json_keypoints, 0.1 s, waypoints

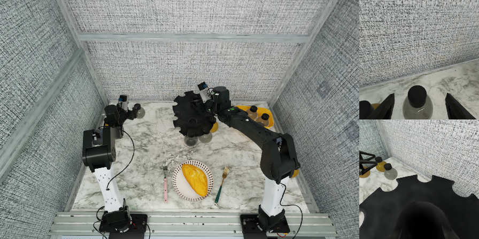R 518 -17 252, 69 61 -39, 66 -75 -1, 38. L 579 341 159, 94 -31 -15, -32 -95 -1, 68. Camera -126 66 888, 63 0 -77, 0 -100 0
{"right": {"points": [435.3, -89.8, 298.2, 499.5, 5.1, 252.3, 537.3, -38.3, 251.6]}, "left": {"points": [466.3, 378.1, 177.4, 565.0, 299.3, 158.4, 592.7, 382.4, 159.4]}}

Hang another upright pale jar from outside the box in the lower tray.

{"right": {"points": [435.1, -90.3, 298.2, 500.3, 3.1, 252.4, 534.5, -35.5, 251.5]}, "left": {"points": [475.2, 380.8, 160.3, 569.7, 297.8, 137.3, 601.0, 380.5, 137.3]}}
